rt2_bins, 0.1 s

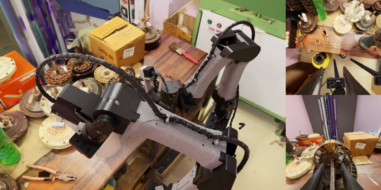R 333 -54 208, 98 -22 -1, -22 -97 -10, 41. L 276 271 310, 46 -3 -89, -3 -100 2, 47. Camera -11 487 879, 31 -57 -76, -87 -48 0

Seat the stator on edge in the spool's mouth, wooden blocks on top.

0 128 128 127 127 129 128 140 128 128 128 128 128 128 128
